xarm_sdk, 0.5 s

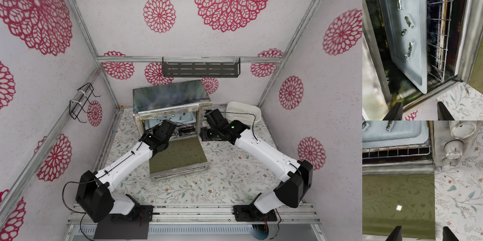R 325 -67 232, 52 25 -81, 21 -96 -16, 46. L 352 175 224, 77 20 -60, -59 -10 -80, 39. Camera -125 51 886, 64 1 -77, 0 -100 -1
right.set_servo_cartesian([325.2, -67.5, 231.8, -168.7, -34.0, 6.2])
right.set_gripper_position(425)
left.set_servo_cartesian([351.9, 175.2, 223.5, -127.0, 2.3, -77.5])
left.set_gripper_position(362)

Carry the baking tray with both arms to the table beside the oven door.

right.set_servo_cartesian([325.5, -67.6, 231.9, -168.7, -34.1, 6.2])
right.set_gripper_position(422)
left.set_servo_cartesian([405.1, 184.5, 171.8, -127.2, 1.2, -77.7])
left.set_gripper_position(358)
